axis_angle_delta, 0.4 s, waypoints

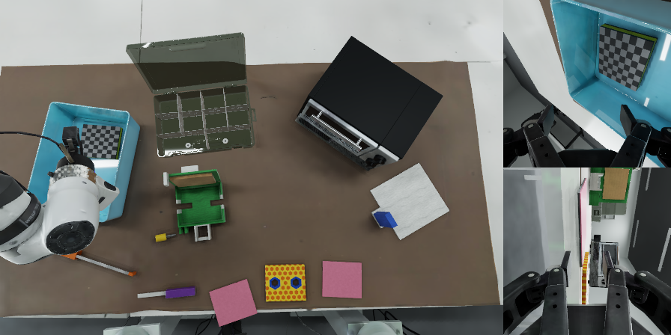R 73 37 8, 100 7 -5, 5 3 100, 38. L 627 463 168, 64 41 -65, -75 11 -66, 80. Camera 458 19 877, 14 -1 -99, -1 -100 1

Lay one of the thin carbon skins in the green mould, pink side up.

right position: -0.8 2.4 -0.6; rotation: 0.24 -0.57 0.79 4.1; gripper: 3.8
left position: -0.1 0.0 0.0; rotation: -0.11 -0.65 -0.75 0.3; gripper: 8.0
